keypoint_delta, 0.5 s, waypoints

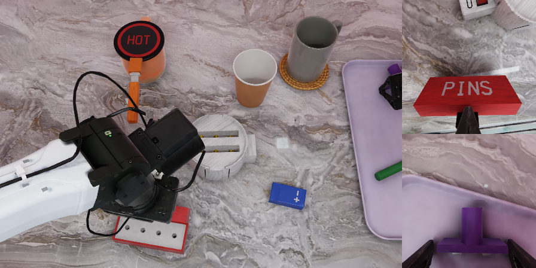R 399 706 459, -17 83 53, 96 1 28, 87. L -98 626 188, 1 99 11, 98 1 -21, 0. Camera 723, -2 89 45, 100 2 0

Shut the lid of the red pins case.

R501499504498501501507498502 L489516445503497523503497522
